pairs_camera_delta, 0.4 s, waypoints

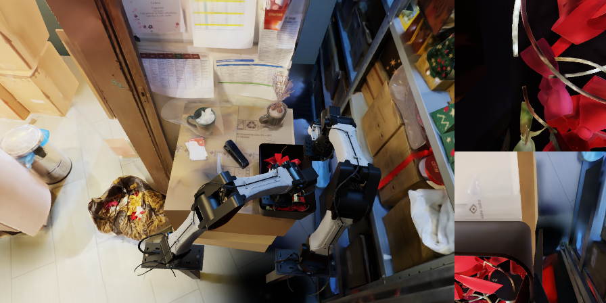R 313 26 1003, -13 42 90, 99 13 9, 3. L 157 185 959, -14 44 89, 99 11 10, 40. Camera 979, 1 -49 -87

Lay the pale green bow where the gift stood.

R: position x=+2 y=+0 z=+0 grip=-3 | L: position x=+2 y=+1 z=+10 rotation rx=+1.1 ry=+0.2 rz=+0.0 grip=-1
